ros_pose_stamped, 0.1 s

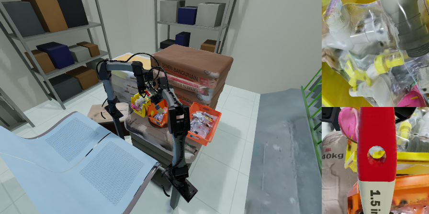R 196 62 213, -1 67 -74, 99 10 7, 20. L 222 226 184, 13 9 -99, -46 -88 -14, 87. Camera -290 -566 841, 50 56 -66, 74 -67 0
right_pose: {position: {x: 0.1963, y: 0.0619, z: 0.2132}, orientation: {x: -0.615, y: -0.701, z: -0.266, w: 0.243}}
right_gripper: {position: 0.0196}
left_pose: {position: {x: 0.2220, y: 0.2261, z: 0.1841}, orientation: {x: -0.968, y: 0.240, z: -0.052, w: 0.057}}
left_gripper: {position: 0.0866}

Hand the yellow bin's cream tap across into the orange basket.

right_pose: {position: {x: 0.1964, y: 0.0619, z: 0.2132}, orientation: {x: -0.614, y: -0.701, z: -0.266, w: 0.244}}
right_gripper: {position: 0.0000}
left_pose: {position: {x: 0.2227, y: 0.2288, z: 0.1672}, orientation: {x: -0.971, y: 0.227, z: -0.051, w: 0.058}}
left_gripper: {position: 0.0871}
